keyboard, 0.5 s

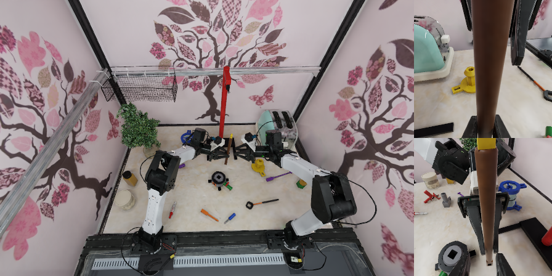R 146 688 492, -91 33 26, 29 4 96, 26. L 100 745 512, 97 20 -16, -17 2 -99, 14. Camera 894, -1 76 65, 100 1 0

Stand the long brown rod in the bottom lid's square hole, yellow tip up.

R> a1 f2 w6 j1 L> x14
